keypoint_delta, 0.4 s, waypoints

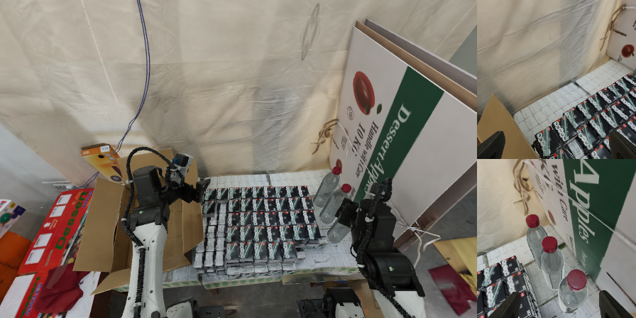R 352 563 306, 39 44 81, 89 3 -45, 69. L -156 546 411, 49 36 79, 85 -1 -52, 93. Camera 916, -2 75 66, 100 2 0

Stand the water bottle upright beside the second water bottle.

R493426504430567452454561492 L500500499504499498496498503
